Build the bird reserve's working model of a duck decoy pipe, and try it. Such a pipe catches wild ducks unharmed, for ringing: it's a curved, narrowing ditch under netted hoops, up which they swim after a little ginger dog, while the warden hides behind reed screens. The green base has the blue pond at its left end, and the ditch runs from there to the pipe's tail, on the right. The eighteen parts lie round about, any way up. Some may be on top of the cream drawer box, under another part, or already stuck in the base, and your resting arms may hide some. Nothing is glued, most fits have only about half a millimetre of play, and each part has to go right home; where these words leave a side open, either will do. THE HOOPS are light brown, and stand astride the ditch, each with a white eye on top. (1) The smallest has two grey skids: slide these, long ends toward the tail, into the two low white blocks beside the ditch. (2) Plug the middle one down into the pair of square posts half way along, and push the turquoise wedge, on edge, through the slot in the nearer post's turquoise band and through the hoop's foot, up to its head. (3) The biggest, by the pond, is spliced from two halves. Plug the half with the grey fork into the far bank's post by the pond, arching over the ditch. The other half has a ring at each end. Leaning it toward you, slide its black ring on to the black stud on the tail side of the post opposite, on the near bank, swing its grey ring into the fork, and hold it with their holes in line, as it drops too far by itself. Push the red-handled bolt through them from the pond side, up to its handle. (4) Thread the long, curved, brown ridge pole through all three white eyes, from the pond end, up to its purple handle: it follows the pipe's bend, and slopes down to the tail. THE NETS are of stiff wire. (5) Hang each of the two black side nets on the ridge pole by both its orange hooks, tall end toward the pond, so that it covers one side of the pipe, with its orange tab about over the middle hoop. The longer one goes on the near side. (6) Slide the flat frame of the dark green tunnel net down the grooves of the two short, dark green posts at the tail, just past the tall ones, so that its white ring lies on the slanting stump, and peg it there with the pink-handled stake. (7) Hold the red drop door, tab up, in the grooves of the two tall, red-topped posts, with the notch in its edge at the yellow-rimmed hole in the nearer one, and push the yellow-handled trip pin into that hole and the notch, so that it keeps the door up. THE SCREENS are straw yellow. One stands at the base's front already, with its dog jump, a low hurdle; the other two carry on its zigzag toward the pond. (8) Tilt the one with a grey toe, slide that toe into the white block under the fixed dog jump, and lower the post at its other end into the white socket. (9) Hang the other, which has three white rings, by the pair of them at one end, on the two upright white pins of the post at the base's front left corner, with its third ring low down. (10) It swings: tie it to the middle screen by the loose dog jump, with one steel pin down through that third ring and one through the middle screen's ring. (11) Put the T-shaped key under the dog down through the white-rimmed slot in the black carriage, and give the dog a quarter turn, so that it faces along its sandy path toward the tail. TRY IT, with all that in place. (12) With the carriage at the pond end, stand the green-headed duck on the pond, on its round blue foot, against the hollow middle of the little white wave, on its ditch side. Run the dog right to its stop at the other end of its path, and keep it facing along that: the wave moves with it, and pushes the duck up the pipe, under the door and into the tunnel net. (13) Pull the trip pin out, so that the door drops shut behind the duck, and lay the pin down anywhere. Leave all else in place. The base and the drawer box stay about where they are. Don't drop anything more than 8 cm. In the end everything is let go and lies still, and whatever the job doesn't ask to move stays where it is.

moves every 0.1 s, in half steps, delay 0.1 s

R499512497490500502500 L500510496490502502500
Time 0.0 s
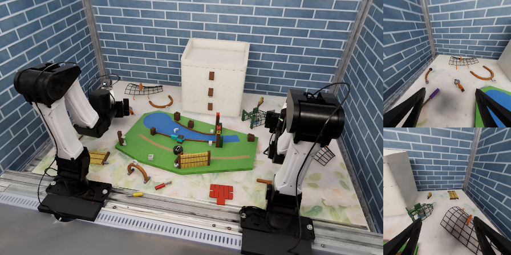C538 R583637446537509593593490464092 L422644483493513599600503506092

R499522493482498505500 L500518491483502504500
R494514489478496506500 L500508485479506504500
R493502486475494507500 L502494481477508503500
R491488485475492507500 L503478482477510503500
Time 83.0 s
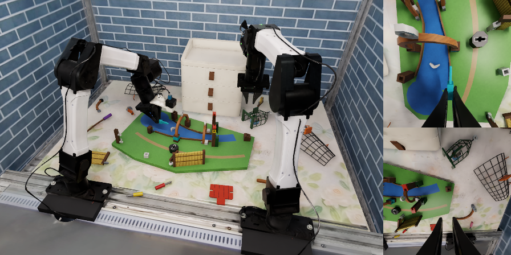C538 R553624445505599513600496491018 L465663456532594487460501408009

R601480424521460502500 L519536495506496501492
R587494416522464501500 L538520503508498497492
R573502412520468500500 L541518500507498499492
R550498430520476500500 L539518495504500500492
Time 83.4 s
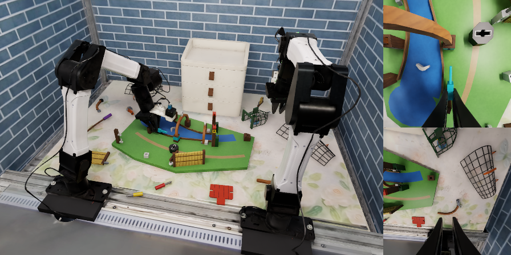C538 R571626428502599517600498502018 L466668454532594488461502408009

R532492451518482499500 L534522493
R512486483516486498500 L521522496
R500486500513490499500 L513520499
R494486508513492501500 L509514504
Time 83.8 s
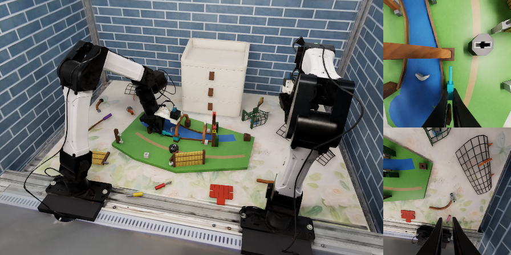C538 R576626421501598520600497508018 L469669453532594489461502408009

R495486507513496501500 L509512504
R495484507510498502500 L509512504
R496484505510498502500 L507512503
R496484505508498501500 L507510503
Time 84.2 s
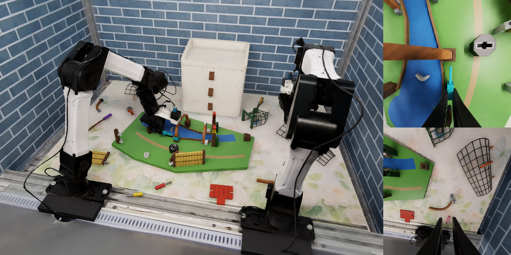C538 R575626422500598521600498509018 L470670453532594489462502408009

R498486504508500501500 L506506502
R498490504 L503502503
R501494503
hold
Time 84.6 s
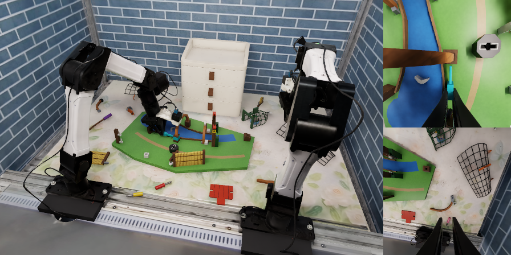C538 R575625422500597525600498510018 L470671453531594490462503408009

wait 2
L503500499499502502491
L505500498501502503492
L508498497
L510496498
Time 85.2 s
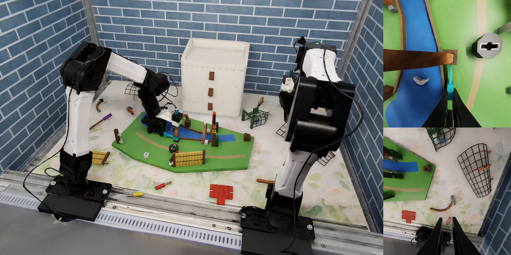C538 R575625422500597525600498509018 L471671453531595489461502408009

L508494501
L507494503
L508492506501500498491
L508492506
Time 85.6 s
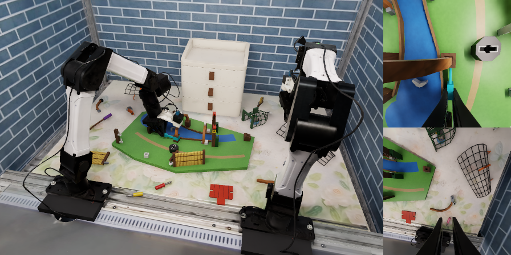C538 R575625422500597525600498509018 L471671452530595489461502408009

L511492505
L511490505500502496491
L511490505
L511490505
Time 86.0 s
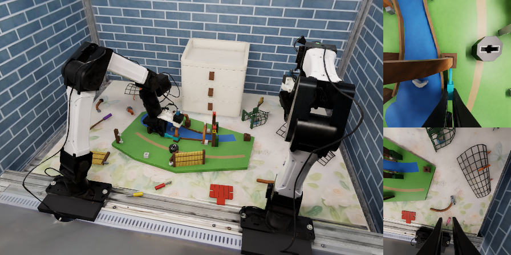C538 R575625422500597525600498509018 L471672453529595489461501408009

L511490505
L511490505
L512490503
L508494501
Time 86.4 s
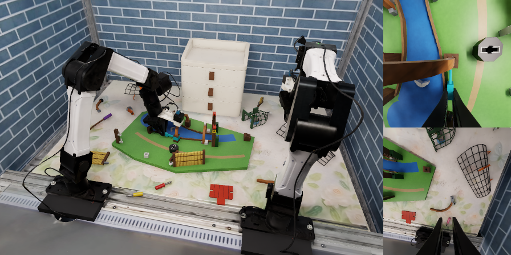C538 R575625422500597525600498509018 L472671453530595489461502408009

L505498498
L505498498
L505498498
L505498498
L504498500
L504498500
L504498500
hold
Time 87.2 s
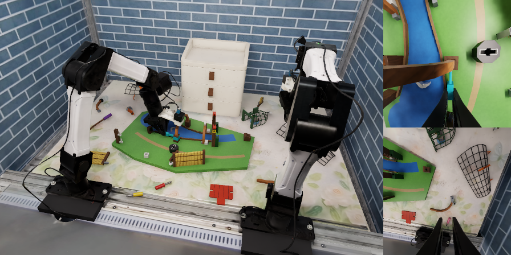C538 R575625422500597525600498509018 L473670453532594488460502408009

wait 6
L503500499
L508500497
L511500496
L513500495
L517500492
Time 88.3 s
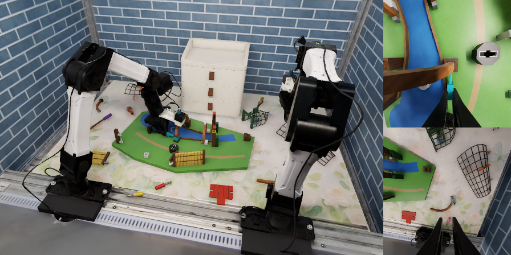C538 R575625422500597525600498509018 L474671453531594489460502409009

L517498492
L519498491
L522498490
L518498493
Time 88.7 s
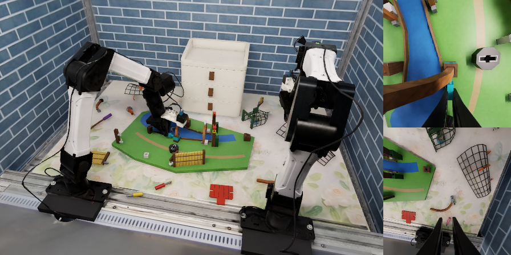C538 R575625422500597525600498509018 L476671452531595489459503409009

L518496493497498497492
L518496493495500496492
L517496492495500496491
L514496493495500496491
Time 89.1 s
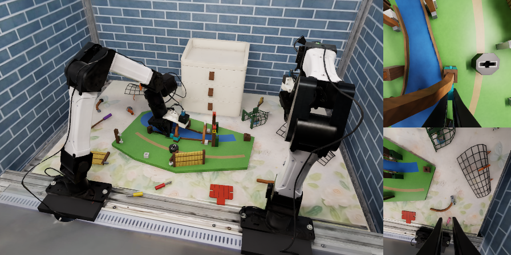C538 R575625422500597525600498509018 L477671451531594489459503409009

L511496494
L509494495
L509494495
L509496495
L509496495
L508496497
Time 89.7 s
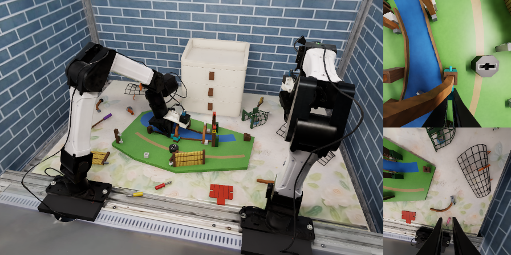C538 R575625422500597525600498509018 L478671451531594489459502409009

L505494498
L503496497
L505496498
L505496498
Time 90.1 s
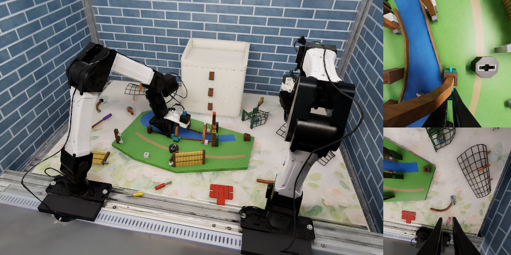C538 R575625422500597525600498509018 L478671451531594488460502408009

L505496498
R496508500497518501509 L503496499499500497514
R494516499496536505509 L503496499499500497509
R482534490492562508506 L492484494497500501507
R473554482488578512500 L465482496497500512500
R463568469486590512500 L448462504497490516500
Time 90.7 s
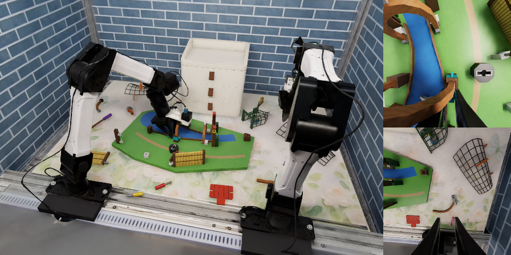C538 R573628422502598521599501488026 L481669450536592485459501409018

R464566463488598508500 L439442515500482515500
R467560460494602504500 L413428530501458518500
R472558459496606500500 L387422540500436520500
R478560456499606497500 L361428540499416523500
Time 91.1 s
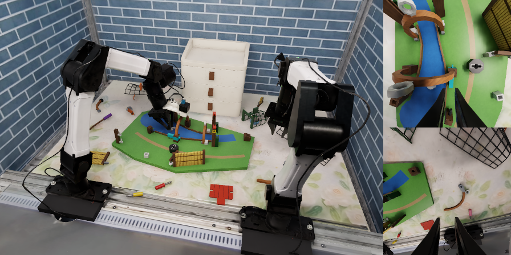C538 R565638417505599511585502447026 L476657453538592489472500404018

R480562454501606494500 L347434536496406524500
R486560452504606491500 L341442525495402526500
R490558452507606488500 L337450514493400525500
R497556453513606486500 L339458500491398525500
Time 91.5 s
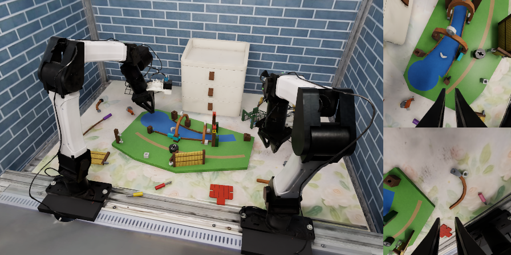C538 R561648411511599505552498415026 L459643460538592505517499402018

R500556450516604483500 L337464488490398524500
R504560456519592482500 L341472475488396523500
R507564459519580482500 L342474468486396522500
R516560463512558483500 L354480461487404520500
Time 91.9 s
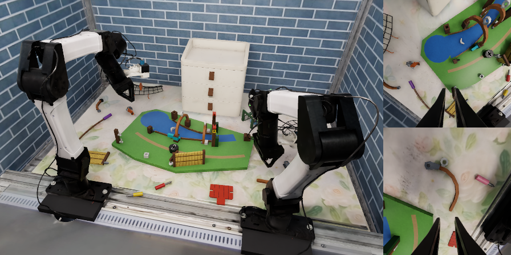C538 R559658405519598503512501401026 L440632461532593520562496421018

R524554465506538485500 L362484457489410519500
R523532477503522488500 L389494460492430518500
R518518484502512490500 L408502465492448518500
R515506491501506492500 L433514473492466518500
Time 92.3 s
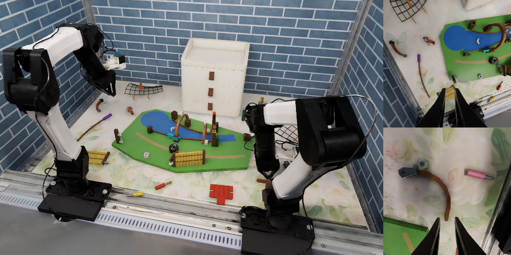C538 R560664402522597502497503400026 L427625459524592530585495448018

R514506487500504491500 L447524481491478520500
R514506482497502492500 L454528485491486520500
R514506482495502491500 L455526487491488520500
R512504483497502492500 L457526488493490521500
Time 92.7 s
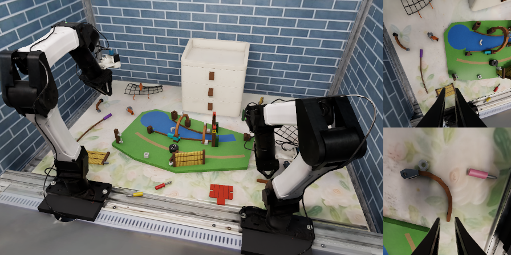C538 R561664402523597503496504400026 L426625458523593530588494452018

R509502489496502494500 L457524488493490521500
R507502490 L461520490494492519500
R503500493 L469510495497494516500
R501500494 L478504499499496513500
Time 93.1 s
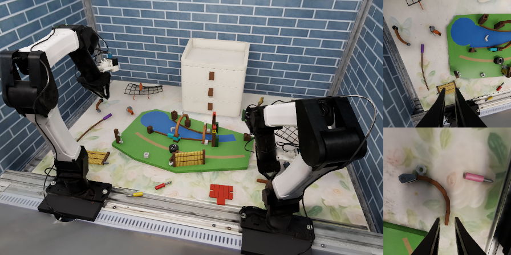C538 R562664401526597502495503400026 L422628456517595528589497455018

R500502496 L487504499500498509500
L494502499
hold
hold
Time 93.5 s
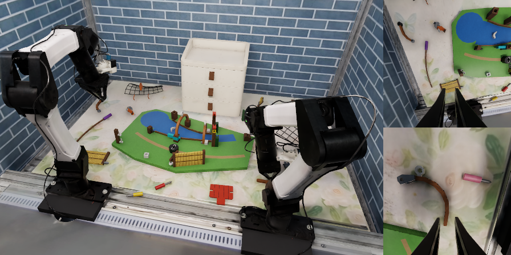C538 R562664401526596501495503400026 L420629456512595527590501456018

L504498502
L504498502
L504498502
L504498502
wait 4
R501510507504498502500
R504522515506498502500
R502520516506498502500
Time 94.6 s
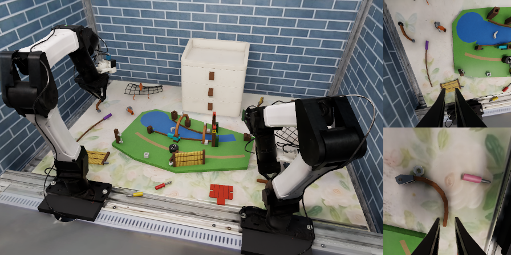C538 R562665400526596501495502400026 L420629456512595528590501456018

R502520520506496502500
R500518520507496503500
R504520517507496503500
R501514513506496502500
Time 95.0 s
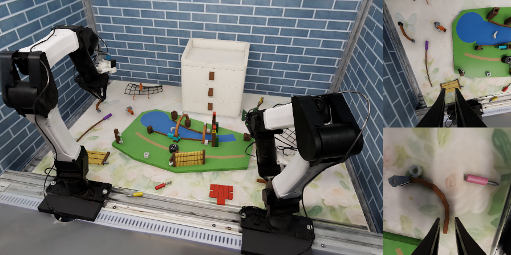C538 R564669401526596501495502400026 L420629456512595528590501456018

R499512513506496502500
R500512511503498503500
R502514505
R503516503499498502500
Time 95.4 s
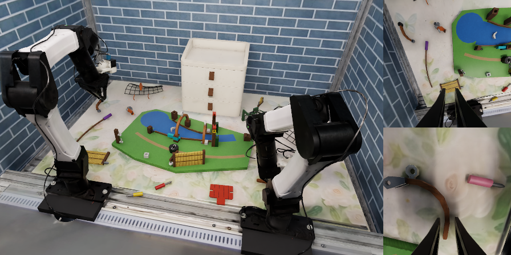C538 R564672401526596501494502400026 L420629456513595528590501456018

R500510504
R497506507
R498502510
R498500510
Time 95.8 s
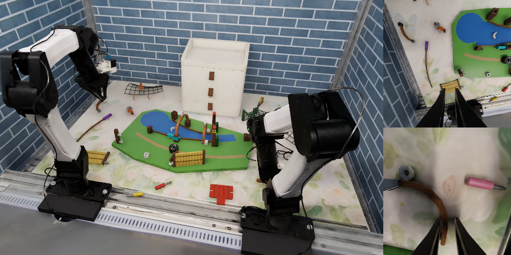C538 R565673400527596500495501400026 L420629456513595528590501456018

R497500507
R497500507
R498500506
R498500506
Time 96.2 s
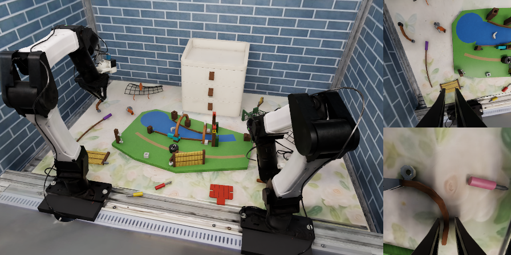C538 R565673401526596501495502400026 L420629456513595528590501456018

hold
hold
R497500501502500501474
R500500500500500500474
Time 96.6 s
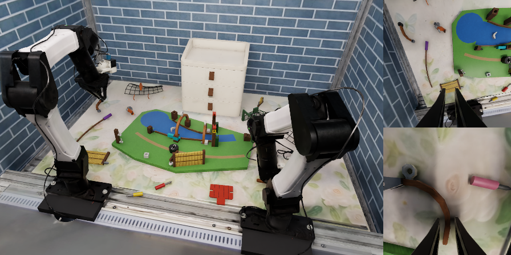C538 R564673401526597501496503400011 L420629456513595528590501456018

R500500500500500500490
R500500500500500500493
R500500500500500500493
R500500500500500500493
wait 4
R501484487496500500493
R504470476489500500493
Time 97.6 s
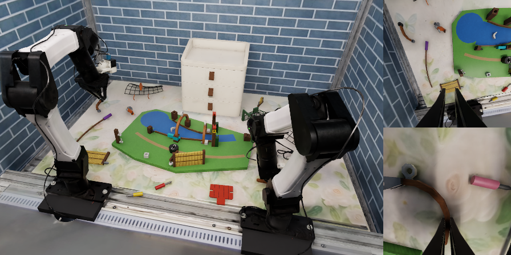C538 R564673401525597501496502400009 L420629456513595528590501456018

R489448506498478504493
R473428543509458510493
R455432574520432513493
R445448581522416514493
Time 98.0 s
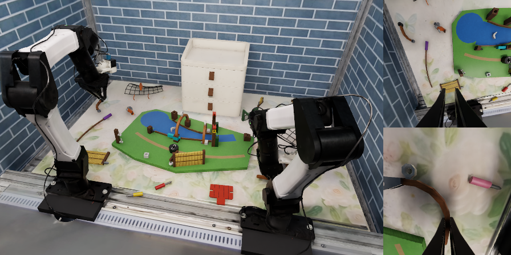C538 R562665405521597508509506401009 L420629456513595528590501456018

R440464579522406510493
R436468583527402507493
R432460592535400504493 L522496505499504493508
R429452598542398503493 L544494510497506486508
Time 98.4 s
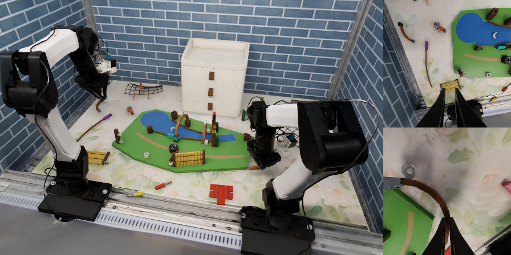C538 R554663411510597521551513415009 L420628456513595528590501456021

R427444597546400498493 L579484519493512475505
R426438596550400495493 L608482523486518468500
R426434590553406493493 L630480522480522465500
R428430585553410493493 L640480515477524464500
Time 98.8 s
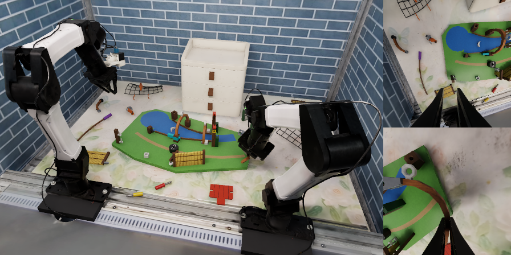C538 R546659420496593537583524450008 L435623462527593526585490448025

R431426579555416489493 L644482504475524463500
R431424573555420489493 L646486496470524463500
R430416572561418485493 L647492483468524464500
R426408570566416483493 L648494475465524465500
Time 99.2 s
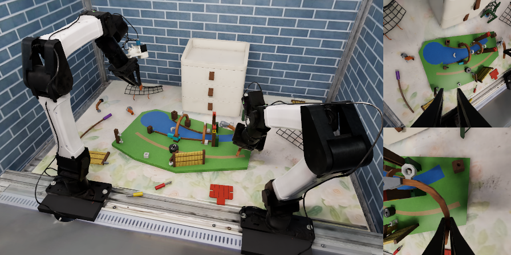C538 R539654426485585550597524489008 L458618464546587514573471438025

R423400567572416481493 L647496463463524469500
R421396562577416479493 L645496458463524471500
R423394556579418478493 L641500450462524473500
R424392550581420474493 L638504442459526474500
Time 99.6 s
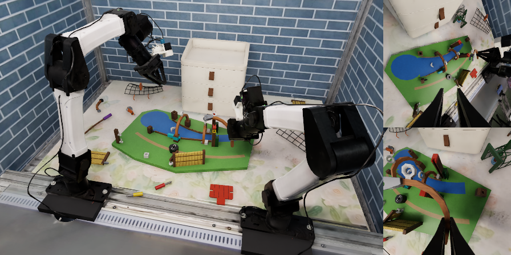C538 R532648431473575561595513527008 L479616460559581498560455434025

R429400539576428476493 L629510438460524476500
R433404530570434478493 L623514438463524480500
R445416522558450486493 L609524440468520484500
R454426515547464492493 L601528448473516486500
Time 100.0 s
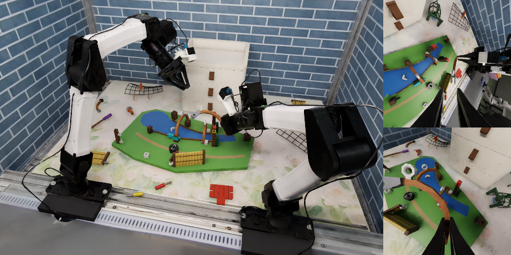C538 R524640435459560568579487560008 L502616450566571476543438435025

R465438511536476498493 L573534457479510493500
R474448510527484503493 L551536468484508497500
R479456508522488505493 L528530481487504499500
R482460507517492507493 L515530491488502502500
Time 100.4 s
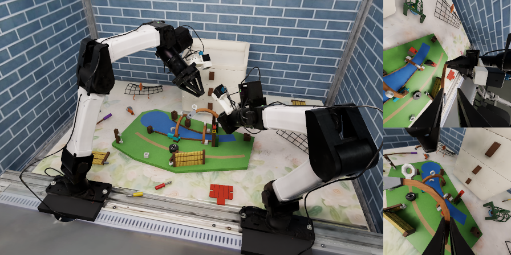C538 R522637436455556570574479564008 L511617444567567469538433436025

R482460507517492507493 L507532494488500502500
R483462508516494509493 L505532493489502504500
R484466506514494508493 L503532493489502504500
R489474504510496507493 L503526493490502502500
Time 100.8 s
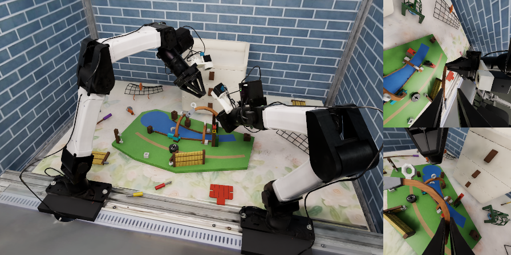C538 R521634437453551571573477565008 L511618444568567469538432437025

R493486501 L503526493492502503500
R497496501 L502520494494502504500
L503510497
hold
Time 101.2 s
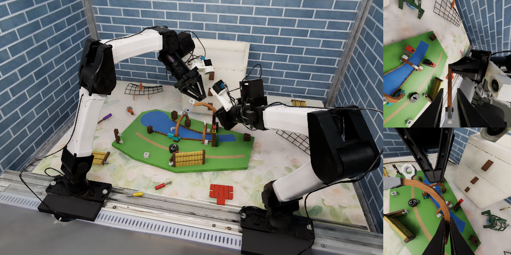C538 R520632437451548572572476565008 L511622443566567466539431439025

R502504501 L501494498
R503504499 L498492499
R503504499 L498494499
R502504501 L498494499
R502504501 L498494499
R503504499 L498494499
R502504501 L500494500
R502504501 L499494502
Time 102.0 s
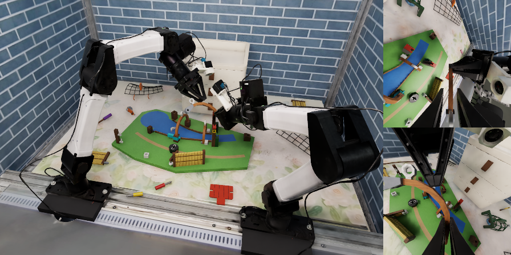C538 R520632437451548572572476565008 L511622443566567465539430440025

R500504500 L499494502
R500504500
R502504501
R502504501
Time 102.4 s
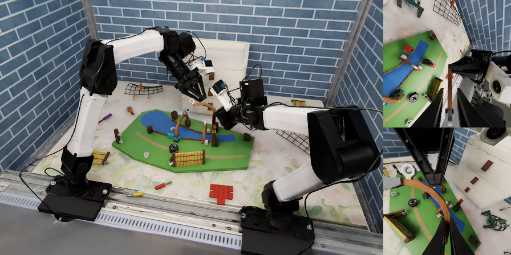C538 R520632437451548572572477565009 L512622443566567465538431439025

hold
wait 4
L510508498
L518516495502502501500
L518516495
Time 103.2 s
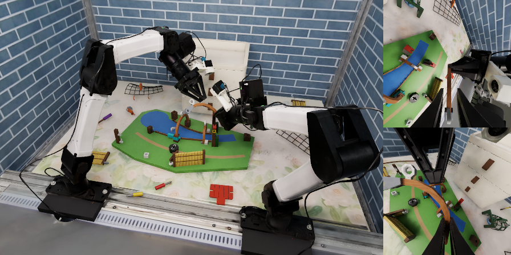C538 R520632437451549572572477565008 L512621443566567465538431439025

L520522494
L519528495498500504500
L519534497
L513534499498498506500
